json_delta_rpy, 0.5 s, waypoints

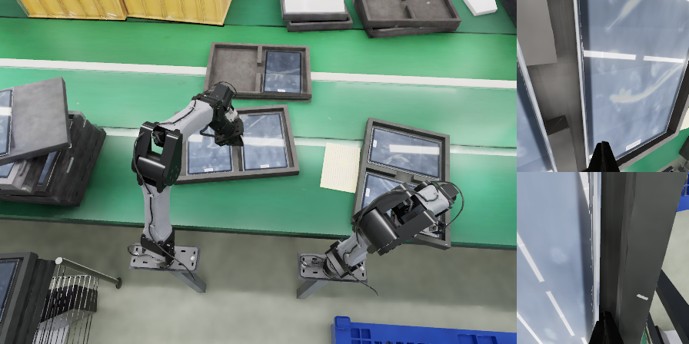R 138 -459 28, 5 1 -100, -98 21 -5, 0. L 397 54 70, 8 -46 -88, 13 -87 47, 0. Camera -195 -30 963, 47 2 -88, 6 -100 1

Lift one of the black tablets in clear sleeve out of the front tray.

{"left": {"position": {"x": 18.8, "y": 11.5, "z": -3.9}, "rotation": {"roll": 15.7, "pitch": -11.3, "yaw": 2.8}}}
